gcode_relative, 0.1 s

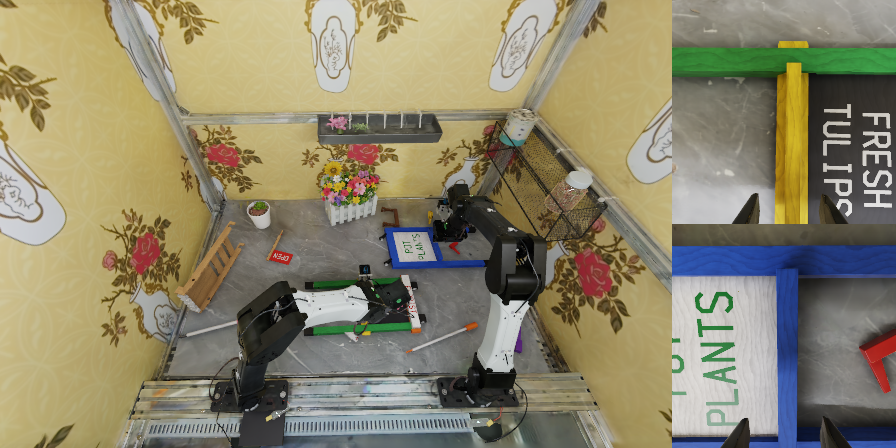R 462 -305 91, 25 6 -97, 2 -100 -5, 41. L 235 -16 70, 50 2 -86, 4 -100 0, 36. Camera -140 64 889, 65 0 -76, -1 -100 -1

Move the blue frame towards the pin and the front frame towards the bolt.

T1 G91 G1 X-0.3 Y0.0 Z-0.4 A0.0 B0.0 C0.0 S40.5
T2 G91 G1 X0.0 Y0.0 Z0.0 A0.0 B0.0 C0.0 S35.9
